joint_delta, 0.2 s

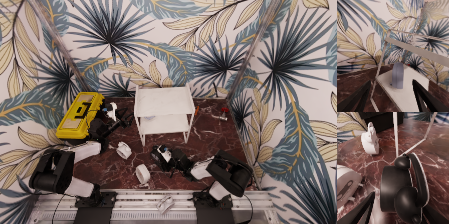R joints 49 88 16 42 -9 3, 210 -25 50, 43 74 -51, 81 -57 -13, 74. L joints -9 86 34 59 33 -22, 398 150 256, 74 -67 9, -66 -68 32, 83. Camera -104 -67 889, 62 -1 -78, 0 -100 1

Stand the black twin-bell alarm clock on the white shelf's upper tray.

R497495511491503508493 L500500500500500500501
